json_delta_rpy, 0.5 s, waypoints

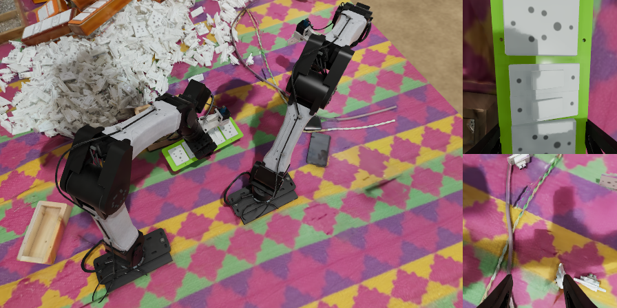R 286 -514 121, 42 17 -89, 32 -95 -3, 53. L 208 -103 59, 4 -23 -97, -99 -11 -1, 80. Camera -197 4 864, 38 -19 -91, -45 -90 1

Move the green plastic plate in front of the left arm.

{"right": {"position": {"x": -2.7, "y": -20.6, "z": -15.6}, "rotation": {"roll": -0.2, "pitch": 9.9, "yaw": -24.5}, "grip": 0.57}, "left": {"position": {"x": -1.8, "y": 57.0, "z": 15.1}, "rotation": {"roll": -2.1, "pitch": -0.7, "yaw": -2.2}, "grip": 0.70}}
